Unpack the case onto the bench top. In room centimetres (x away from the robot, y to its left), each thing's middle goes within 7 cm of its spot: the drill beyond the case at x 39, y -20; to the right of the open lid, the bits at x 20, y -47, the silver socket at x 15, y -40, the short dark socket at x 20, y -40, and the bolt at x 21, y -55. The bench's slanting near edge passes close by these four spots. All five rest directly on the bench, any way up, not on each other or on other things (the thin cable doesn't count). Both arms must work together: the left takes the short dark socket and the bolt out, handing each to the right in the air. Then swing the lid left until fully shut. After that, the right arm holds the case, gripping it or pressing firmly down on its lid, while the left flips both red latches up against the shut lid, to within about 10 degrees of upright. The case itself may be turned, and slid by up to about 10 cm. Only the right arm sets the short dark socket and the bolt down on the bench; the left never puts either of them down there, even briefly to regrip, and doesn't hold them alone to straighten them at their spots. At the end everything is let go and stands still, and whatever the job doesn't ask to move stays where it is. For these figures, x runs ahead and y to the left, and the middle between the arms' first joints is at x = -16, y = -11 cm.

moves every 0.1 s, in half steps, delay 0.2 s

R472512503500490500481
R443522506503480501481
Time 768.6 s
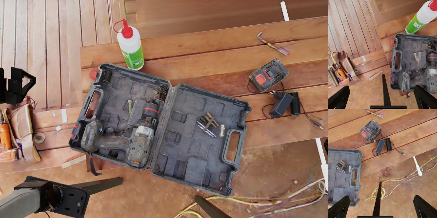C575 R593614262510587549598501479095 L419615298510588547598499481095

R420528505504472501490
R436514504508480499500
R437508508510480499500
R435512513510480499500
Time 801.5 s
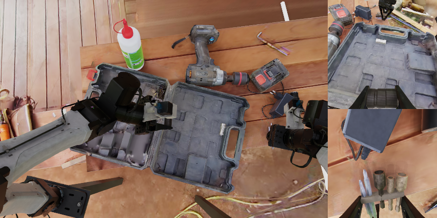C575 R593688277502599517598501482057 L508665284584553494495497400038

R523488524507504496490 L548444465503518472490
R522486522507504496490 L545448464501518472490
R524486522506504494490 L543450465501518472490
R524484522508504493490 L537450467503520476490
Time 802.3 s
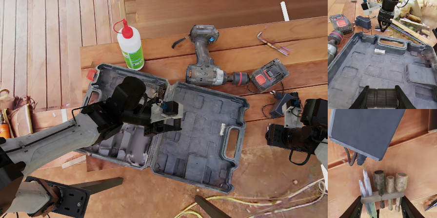C575 R593691277501599515598501482057 L513663283589546494496495400038

R521480520509504495490 L523454467507520483490
R520482516509502495490 L520456472505518484490
R515488512507502496490 L513460483506512485490
R508492506 L508466493505508490490
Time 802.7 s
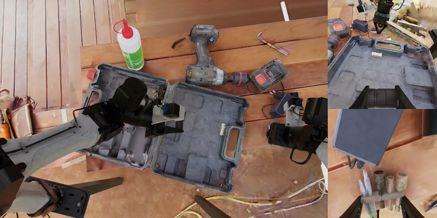C575 R595689279502599517598501481057 L515662280590543489490495401038

R502492506 L506474498506504494490
R501492504 L504478501505502496490
R501494502 L503486503
R499494503 L501496502
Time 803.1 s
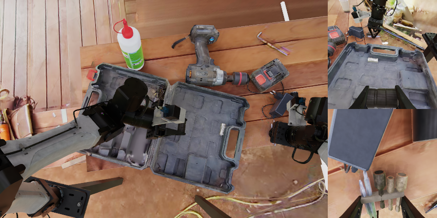C575 R596689279504598518598500480057 L516658279591539487487497401038

R501494502 L498504501
R499494503 L498506501
R498496501 L498506501
R500498500 L498506501
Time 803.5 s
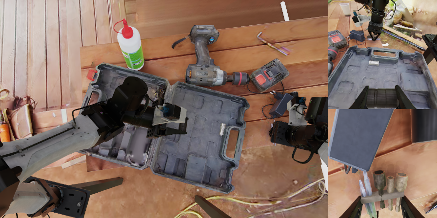C575 R596689279504598518598500480057 L517657279591538487486499401038

L498504501
L498504501
hold
hold
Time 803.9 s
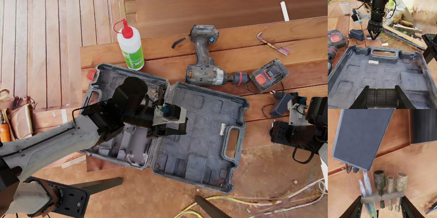C575 R596688280504598519598500480057 L516657279591539486486498401038

hold
R497510499496500501490
R497518497494498502490
R497518497492500503490
R499520496492500503490
R499520496492500503517
R498520494492500503517
R496518495492500503513
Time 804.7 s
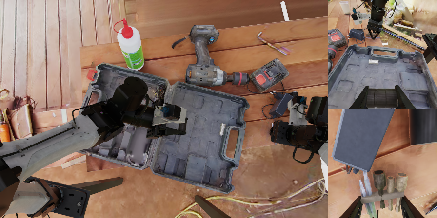C575 R596688280504598519598500480059 L516658279591539487487498401038

R496520493492500503500
R497520491492500503500
R497514491494500502500
R498460494511500496500
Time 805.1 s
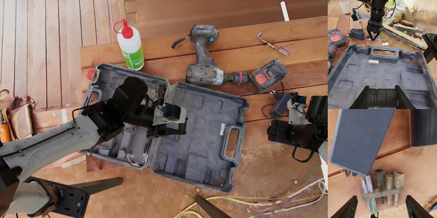C575 R596690280504598518598500480072 L516658279591539487487498401038

R499408496528500491500
R482376497539500489469
R466366501544500492469
R446404497530500513484
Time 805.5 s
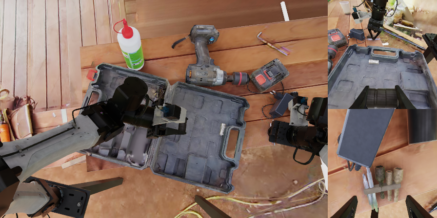C575 R596680280507596527598499480058 L516658279591539487487498401038

R429446488512498536500
R413474485500496551500
R399472487500496559500
R391464494503496560500
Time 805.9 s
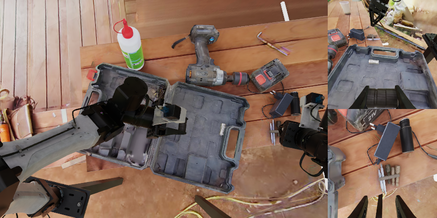C575 R589668279500592538598508481042 L516658279591539487487498401038

R384460494506494561500
R410462496507496548500
R412458495507496548500
R406456495508496550500
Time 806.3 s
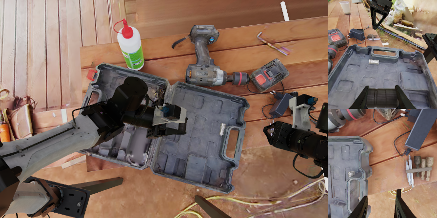C575 R576666279476590537593532482042 L516657279591539487487498401038

R418464495506496542500
R413462493505496547500
R408464488504496551500
R420470488504496543500
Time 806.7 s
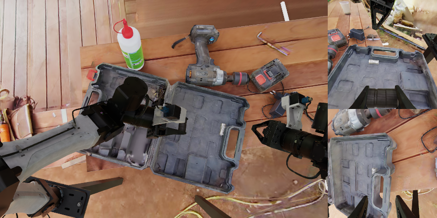C575 R566662279460583539586549484042 L516657279591539487487498401038

R415466490505494547500
R410460494508496550500
R424464493507496542500
R418460493509496546500
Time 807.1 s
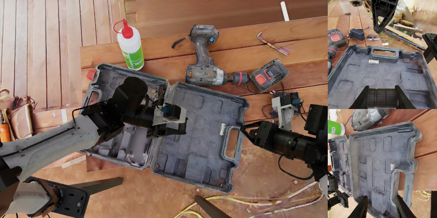C575 R555660278444574537575564484042 L516657279591539487487498401038

R413454499509496552500
R399456495508492556500
R398454498508490556500
R425456502510492543500
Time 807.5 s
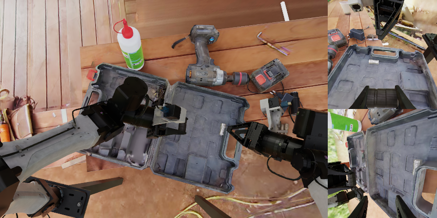C575 R544658277430561537560578484042 L516657279591539487487498401038

R437460506508490531500
R443464506509486520500
R444474504507484515500
R451480504504484511500
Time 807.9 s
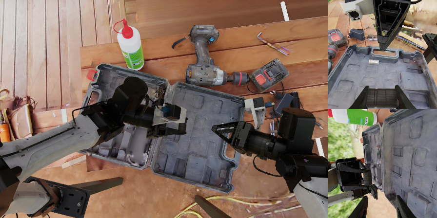C575 R534655277421550535549586487042 L516657279591539487487498401038

R460480505503486509500
R464478506505488509500
R467478502504488507500
R469482502504488507500
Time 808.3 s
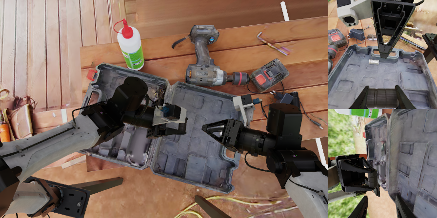C575 R528655277418549529548587488042 L516657279591539487487498401038

R472482503504488507500
R472486499504488507500
R476484497504490507500
R482484497504492507500
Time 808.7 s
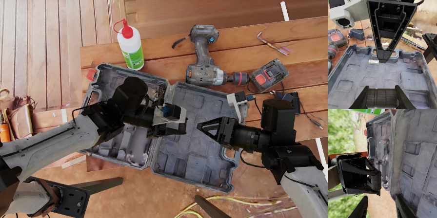C575 R525655278417549526548587490042 L516657279591539487487498401038

R487482498504494507500
R487482498504494507500
R489482497504494507500
R489482497504494507500
R489484499504496507500
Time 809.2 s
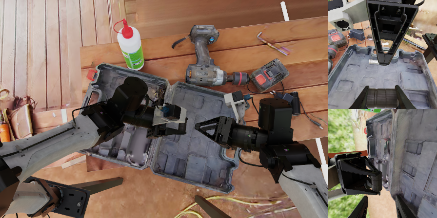C575 R524655278417549525548587491042 L516657279591539487487498401038

R491488499504496505500
R496492499
R498496501
hold
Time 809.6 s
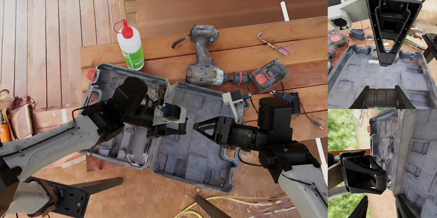C575 R522653278415546524546588493042 L516657279591539487487498401038

hold
hold
hold
R485510507497496499500
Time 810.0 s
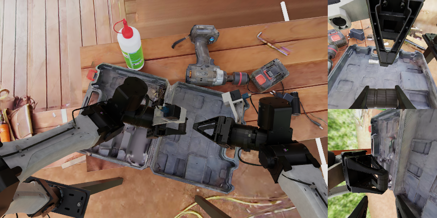C575 R522653278414546524546589493042 L516658279591539487487498401038

R472516511496492499500
R465522514493490498500
R476522510493494498500
R483518506495496497500
R484516503495496497500
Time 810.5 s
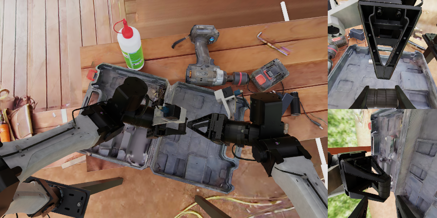C575 R517655279413546519546589494042 L516658279591539487487498401038

R482516504495496497500
R484518503495496497500
R491516503
R492514503495498497500
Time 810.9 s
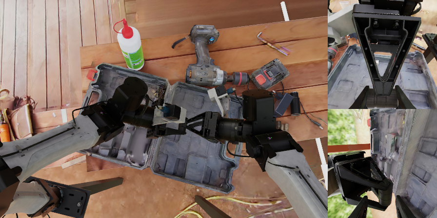C575 R515656280413547516546588494042 L516658279591539487487498401038

R489514504
R486516502495496497500
R492516501
R496514501
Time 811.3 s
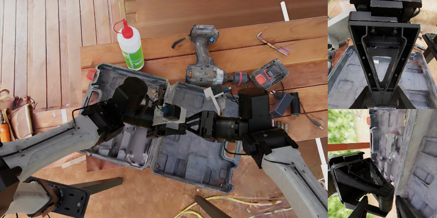C575 R513657280413547514547588494042 L516658279591539487487498401038

R502512499
R501512497
R501512497
R501512497
R501510497
R501508497
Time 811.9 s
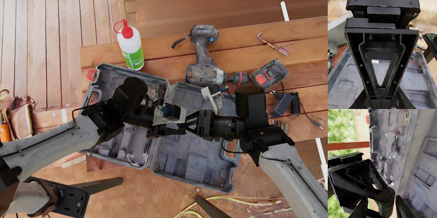C575 R512658281413547513547588494042 L516658279591539487487498401038

R501504497
hold
hold
hold
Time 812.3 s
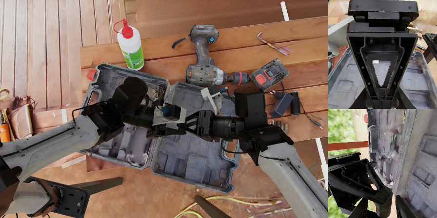C575 R512659280413548512547588493042 L516658279591539487487498401038

hold
R501502502502502499466
R501502502500502500466
R501502502500502500483
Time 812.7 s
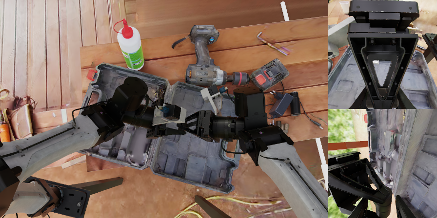C575 R512659280413548512548588493025 L516658279591539487487498401038

R500498500501500502487
R500498500501500502487
R500498500501500502487
L500502500500500500521
L500502500500500500521
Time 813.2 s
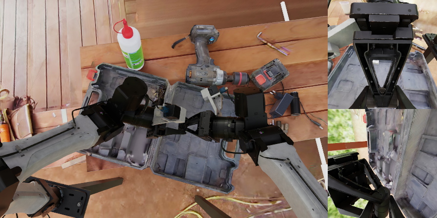C575 R512659280413549512548587492022 L516657279591539487487498401038

L500502500500500500516
hold
R501502496
R501502496
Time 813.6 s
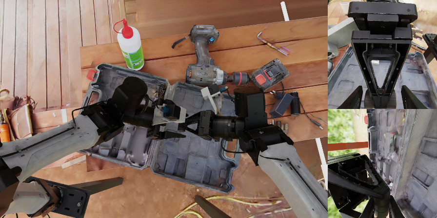C575 R512659281413548513548588494022 L516657279591539487487499401058

R525490494499498498490 L472492503
R551480494 L446480507
R571468491503494497490 L423470509
R556464496506494498490 L437474508
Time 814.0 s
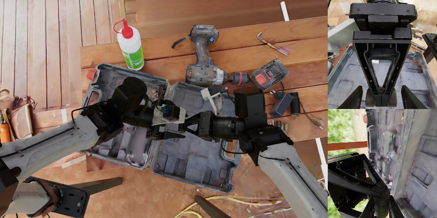C575 R514660280414549511548587492022 L514657279591539488487499401058

R544470494514482491490 L444492504489496506472
R541484489519470481490 L448510500480488511472
R547494495523464473490 L449516504471478514485
R558512498523462467490 L454514513467468515500
